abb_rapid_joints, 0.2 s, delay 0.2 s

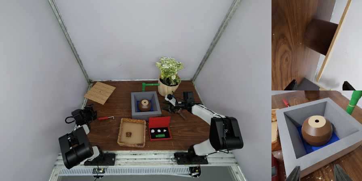R joints 1 87 49 -13 -54 -46, 338 -158 148, 33 82 -46, 93 -37 0, 54. L joints 31 78 21 28 34 -86, 340 400 114, 91 -11 -39, 41 17 90, 69. Camera -121 62 873, 65 0 -76, -1 -100 -1
T_ROB_R: MoveAbsJ [1.5,87.2,48.5,-12.8,-54.2,-46.1], vmax, fine, tool0;
T_ROB_R: g_MoveTo 54.3;
T_ROB_L: MoveAbsJ [31.5,77.9,21.4,28.3,34.1,-86.3], vmax, fine, tool0;
T_ROB_L: g_MoveTo 68.6;

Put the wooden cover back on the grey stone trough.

T_ROB_R: g_MoveTo 54.7;
T_ROB_L: MoveAbsJ [35.5,92.5,18.5,68.9,43.6,-87.6], vmax, fine, tool0;
T_ROB_L: g_MoveTo 70.0;
